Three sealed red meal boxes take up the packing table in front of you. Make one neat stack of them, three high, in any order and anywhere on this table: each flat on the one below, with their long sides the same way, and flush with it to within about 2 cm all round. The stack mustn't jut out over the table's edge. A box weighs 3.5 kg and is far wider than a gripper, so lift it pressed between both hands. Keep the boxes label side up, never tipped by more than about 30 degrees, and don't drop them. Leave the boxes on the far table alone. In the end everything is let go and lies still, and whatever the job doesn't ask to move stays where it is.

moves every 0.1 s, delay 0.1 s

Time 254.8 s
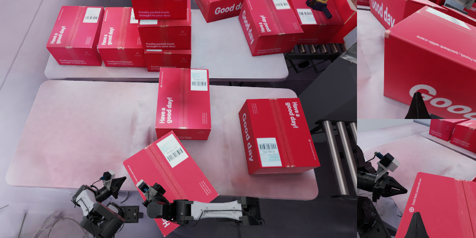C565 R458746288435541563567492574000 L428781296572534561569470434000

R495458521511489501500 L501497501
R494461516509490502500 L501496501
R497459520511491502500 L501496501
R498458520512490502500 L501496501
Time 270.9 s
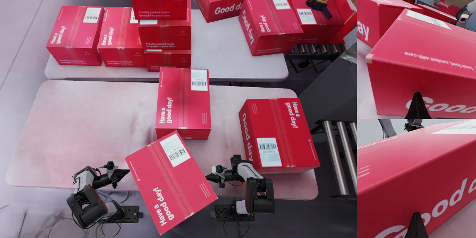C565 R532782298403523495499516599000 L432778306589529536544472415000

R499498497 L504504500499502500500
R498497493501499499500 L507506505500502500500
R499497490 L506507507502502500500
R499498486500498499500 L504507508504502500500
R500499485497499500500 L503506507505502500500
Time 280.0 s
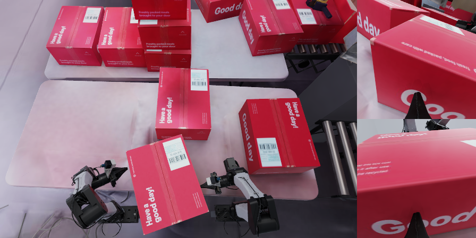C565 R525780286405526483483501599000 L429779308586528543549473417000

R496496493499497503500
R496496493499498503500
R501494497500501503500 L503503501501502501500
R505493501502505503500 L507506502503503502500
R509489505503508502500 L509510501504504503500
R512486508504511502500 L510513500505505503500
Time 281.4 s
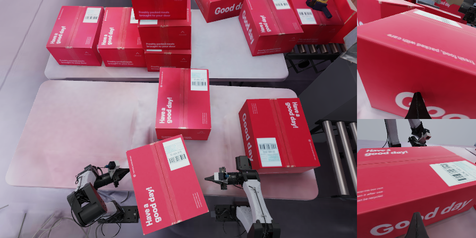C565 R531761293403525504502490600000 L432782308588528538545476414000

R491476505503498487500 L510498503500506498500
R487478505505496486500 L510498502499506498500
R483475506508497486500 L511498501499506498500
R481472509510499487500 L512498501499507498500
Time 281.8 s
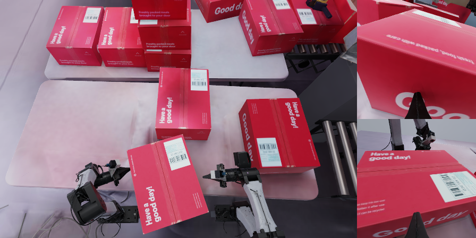C565 R526751293406534499494487599000 L433782309589528536542477412000

R480469511511501490500 L512497500499507498500
R480467512512504492500 L512497500498507497500
R486475513509505494500 L512497498498506497500
R484476513507507495500 L513497498498506497500
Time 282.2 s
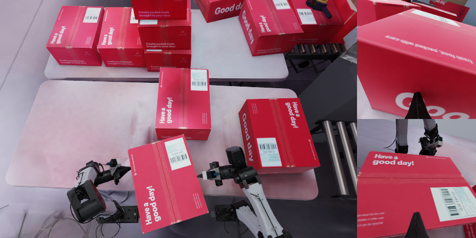C565 R519741292409542496486479597000 L434782310590528533539478411000

R482475514506509496500 L513497498498506497500
R477479513503510495500 L514497498498506497500
R475482516500512494500 L515497498497507497500
R474494519495516492500 L515497498497507497500
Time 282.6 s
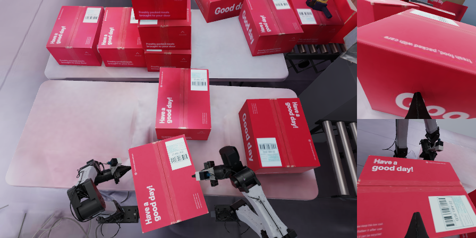C565 R512735291412547496485479597000 L434782311591528531538479410000

R474502521492518491500 L516496497496507496500
R474507520491520490500 L516497496495507496500
R473507520491522490500 L517497496495507496500
R471506519493523492500 L517496496495507496500
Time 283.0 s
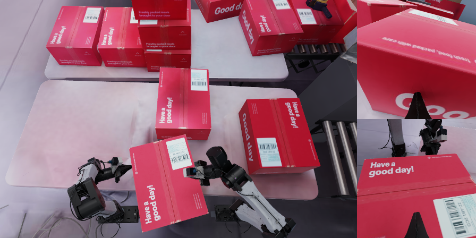C565 R504739292418558497491493599000 L435782312591529529535480408000

R471506518493524493500 L518496495495507495500
R470505518494524494500 L518497494494507495500
R468503517495525495500 L518497494494507495500
R467501515497525497500 L519496494493508495500
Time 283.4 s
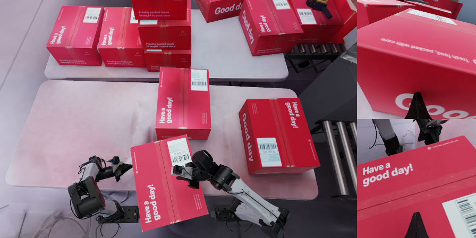C565 R495746291427568499505507600000 L436781313592529526532481407000

R467500512498526498500 L519496493493508495500
R466498510499527500500 L519497493493508495500
R465497509499527501500 L519497493493507495500
R464496507500528503500 L519497493494507496500
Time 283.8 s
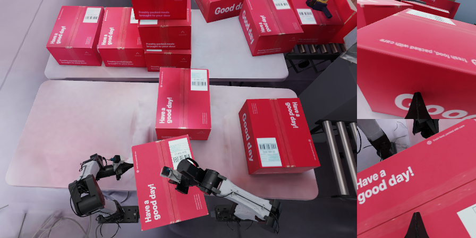C565 R486752288435576504522513597000 L437781314593528523529481406000

R464495506500528504500 L519497493494508496500
R464494503501528506500 L519497493493508496500
R464493501501528508500 L519497493493508495500
R464492498501528510500 L519497492493508496500
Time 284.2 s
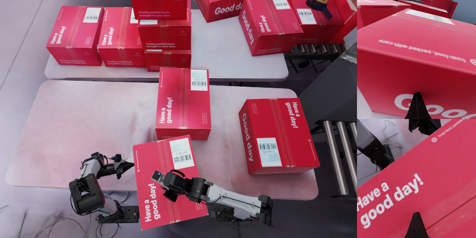C565 R477756283441580512539515591000 L438781315594528521527481406000

R464490496501528512500 L519497492493507496500
R464488493502528514500 L519497492494508496500
R465487491502528515500 L519497492493508496500
R466486488502528517500 L520497492493508496500
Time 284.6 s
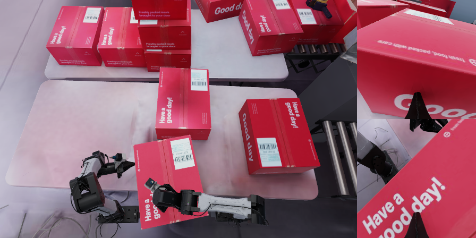C565 R469760275444580521554517582000 L439781316594529519525481405000

R467486486501528518500 L520497492494508496500
R469485483501528520500 L520497492494508496500
R471484481501528522500 L520497492493508496500
R474483479500527524500 L520497492493508496500
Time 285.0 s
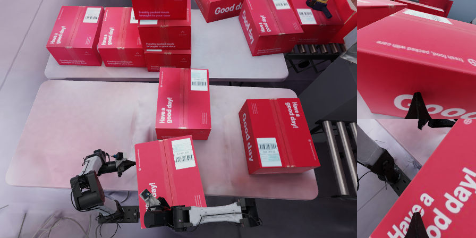C565 R462763264444577530566521572000 L440781317594529516522482404000

R476482478500526525500 L520497492493508496500
R480480490500522522500 L519498491493507496500
R481479488499521523500 L519498491493507496500
R483479485499521524500 L520498490493507497500
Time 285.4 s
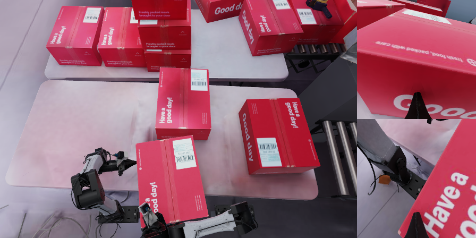C565 R459764253440571538573529562000 L441781318595529514520482404000

R485480488500519522500 L520498491493507497500
R487482480499517523500 L520498491493507497500
R489482479498518524500 L520498491493508496500
R489480484498517523500 L520498490493508496500
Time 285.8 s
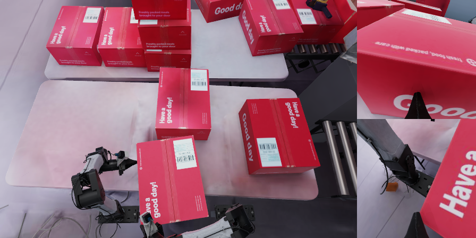C565 R457764244436564543575538554000 L442781319595529513519482403000

R492482478497516524500 L520498490493508496500
R495483477497516525500 L520498490493507497500
R495483482498515523500 L519498490493507497500
R499488480498514522500 L520498490493507497500
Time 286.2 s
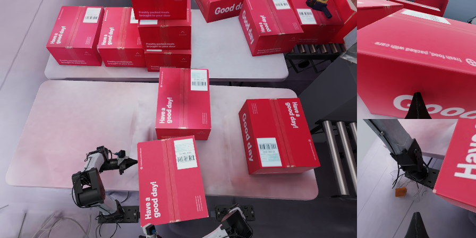C565 R457764233432557546573550547000 L443781319595528511517482403000

R503492481499513521500 L520498490493508497500
R502492488500512518500 L520498490493508497500
R507501489502509514500 L520498490493508497500
R510510493505508510500 L520498489493507497500
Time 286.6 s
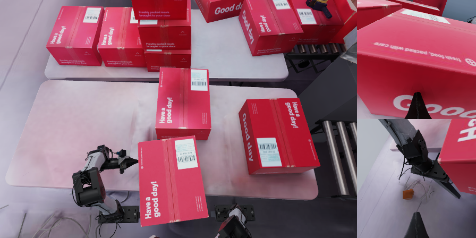C565 R459766223428550548569557543000 L443780320595529510515482403000

R510510498506508508500 L520498489493507496500
R515520500509505504500 L520498489493507496500
R519525505512504500500 L521498490493508496500
R519525508513504499500 L521498490493508497500
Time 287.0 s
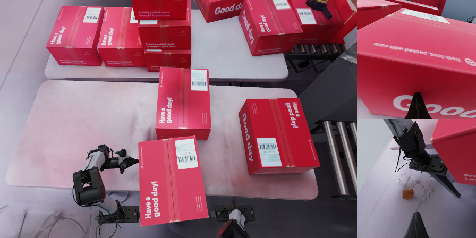C565 R464772218428549550569556545000 L444780320595529509514482403000

R520525508514502498500 L521498490493508497500
R522527510516501497500 L521498489493508497500
R522524512516501497500 L521498489493507497500
R523524512516501497500 L521498489493507497500
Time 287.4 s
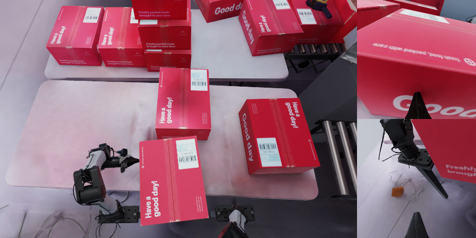C565 R471783217431551552573544552000 L445780321595529507513483402000

R525524514517500496500 L521498489493508496500
R522520515517500498500 L521498489493508497500
R524520517518499497500 L522498489493508497500
R525519518519498497500 L522498489493508497500
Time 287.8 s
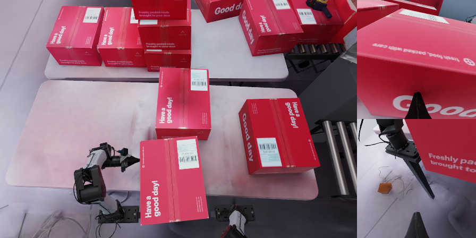C565 R479792217435552556575529560000 L445780321596529506511483402000

R521514517517499498500 L521498489492508497500
R523514519519498498500 L522499489492508497500
R524514521520497498500 L522499488492508497500
R521510520518497499500 L521499488492507497500
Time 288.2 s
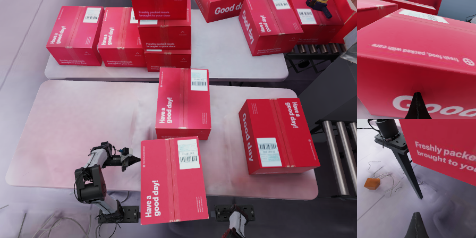C565 R488800220438551559574514565000 L446780322596529504510483402000

R520508520518496499500 L522499488492508497500
R517504519517496500500 L522499488492508497500
R517503520518496500500 L522499488492508497500
R511500517515497502500 L521499487492507497500
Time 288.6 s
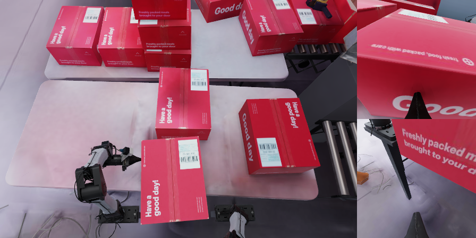C565 R496806223440549563572499569000 L447780322596529503508483402000

R508498516514497503500 L520499487492507497500
R506495515513497504500 L521499487492507497500
R506495514513496504500 L521499487492507497500
R506495513512496503500 L521499487492507497500
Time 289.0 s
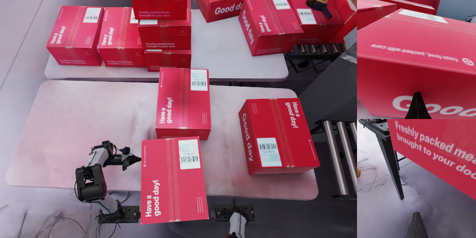C565 R500808226441547566570490570000 L447780322596529503508484402000

R504495513511497504500 L521499487492508497500
R503494512511497504500 L521499487492508497500
R503494512511497504500 L521499487492508497500
R504494512511496504500 L521499487493507497500
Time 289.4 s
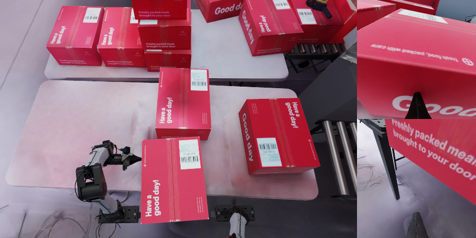C565 R503809227441545567569485571000 L448780323596529502507483402000

R501493510510496504500 L520499486493507497500
R498492508508497505500 L520499486493507497500
R496491506507497506500 L520499486493507497500
R495491506507497506500 L520499486493507497500
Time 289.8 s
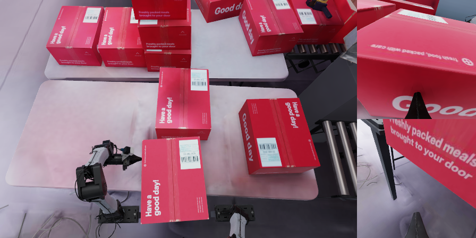C565 R505810228441544568568481571000 L448780323596529502507483402000

R495491506507497506500 L520499486493507497500
R496491506507497506500 L520499486493507497500
R496491506507497506500 L520499486493507497500
R496491506507497506500 L520499486493507497500
R496492506507497506500 L520499486493507497500
R496492507507498505500 L520499486493507497500
R496492505506498505500 L520499486493507497500
R495492504505498505500 L520499486493507497500
R495492503505498505500 L520499486493507497500
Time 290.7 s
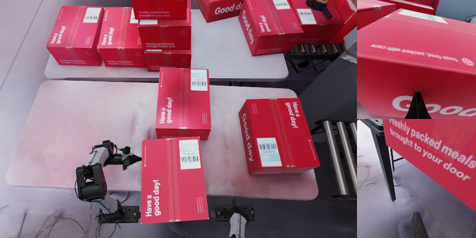C565 R505810229441543568568480571000 L448780323596529502507483402000

R495492503504498505500 L520499486493507497500
R495492503504498505500 L520499486492507497500
R495492503504498505500 L520499486493507497500
R495492503504498505500 L520499486493507497500
R495492503504498505500 L520499486493507497500
R495492503504498505500 L520499486493507497500
R495492503504498505500 L520499486493507497500
R496493503504498504500 L520499486493507497500
R497495502503499503500 L520499486493507497500
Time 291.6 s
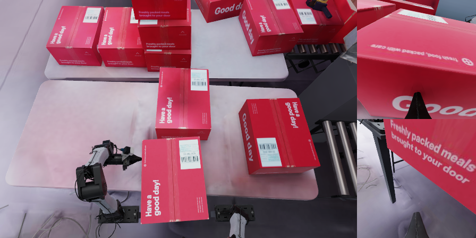C565 R504808229439540568567480571000 L448780323596529502507483402000

R498497502 L520499486493507497500
R499499502 L520499486492507497500
L520499486493507497500
L520499486493507497500
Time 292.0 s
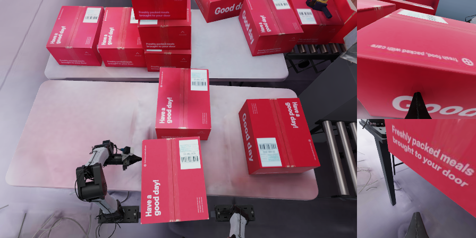C565 R504808229438538568567480572000 L448780323596529502507483402000

L521498486492507497500
L522497485491507497500
L523496484491507496500
L524495483490508496500
L525495482490508496500
L525494481489508496500
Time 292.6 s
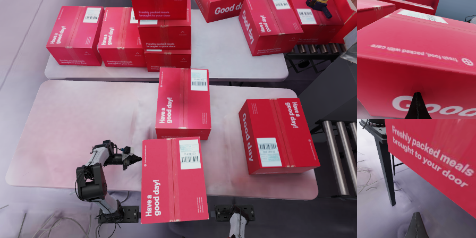C565 R504808229438537569567480572000 L448780323596529502507483402000

L526494481488508496500
L526494481489508496500
L527494481489509496500
L528494480489509496500
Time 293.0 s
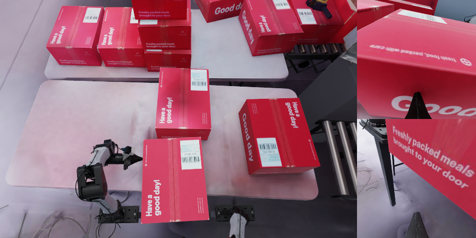C565 R504808229438537569567480572000 L449780323596529500505483402000

L527494480490509496500
L527494480489509496500
L527495480490509496500
L527495480489509496500
